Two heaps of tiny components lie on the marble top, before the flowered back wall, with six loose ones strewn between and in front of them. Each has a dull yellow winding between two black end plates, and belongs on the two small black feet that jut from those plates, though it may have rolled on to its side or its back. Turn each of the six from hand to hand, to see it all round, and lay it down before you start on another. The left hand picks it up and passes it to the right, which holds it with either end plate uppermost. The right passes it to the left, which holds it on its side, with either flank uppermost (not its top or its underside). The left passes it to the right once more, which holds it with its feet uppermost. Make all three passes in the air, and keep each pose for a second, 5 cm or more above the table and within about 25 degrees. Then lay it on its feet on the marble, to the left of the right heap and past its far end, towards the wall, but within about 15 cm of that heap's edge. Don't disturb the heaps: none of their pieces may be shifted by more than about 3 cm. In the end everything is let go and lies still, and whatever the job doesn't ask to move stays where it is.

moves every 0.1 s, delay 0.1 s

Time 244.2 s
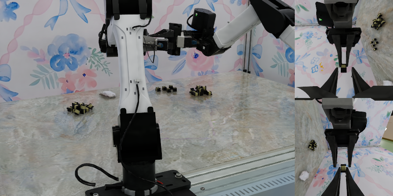C517 R503554567410491458506400507012 L502554566549510587493599493033

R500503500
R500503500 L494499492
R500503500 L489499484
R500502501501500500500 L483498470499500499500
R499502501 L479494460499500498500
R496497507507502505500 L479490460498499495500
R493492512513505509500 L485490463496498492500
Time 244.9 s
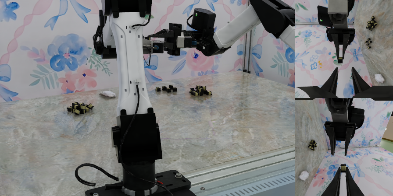C517 R503555567410491458507400505012 L496555556548512587494599489033

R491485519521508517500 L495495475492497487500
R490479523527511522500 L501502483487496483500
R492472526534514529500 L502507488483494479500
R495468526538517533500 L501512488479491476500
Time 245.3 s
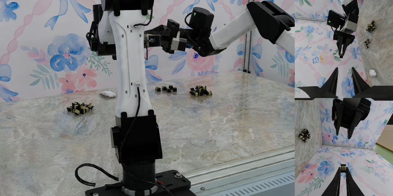C517 R499550573409485461524405482012 L494552550546513588507598482033

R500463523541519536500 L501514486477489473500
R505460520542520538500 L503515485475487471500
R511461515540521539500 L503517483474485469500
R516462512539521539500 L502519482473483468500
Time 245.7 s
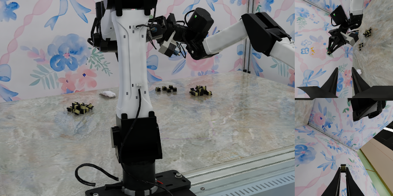C517 R497541578412468465547433442012 L495554546541521589533588465033

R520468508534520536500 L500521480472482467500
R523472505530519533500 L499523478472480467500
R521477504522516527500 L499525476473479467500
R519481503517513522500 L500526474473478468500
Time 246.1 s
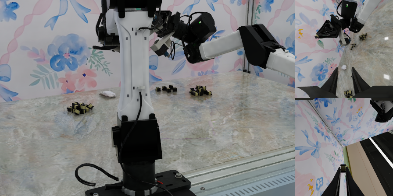C517 R501534579419453465552470420013 L496557540533531589563563455033

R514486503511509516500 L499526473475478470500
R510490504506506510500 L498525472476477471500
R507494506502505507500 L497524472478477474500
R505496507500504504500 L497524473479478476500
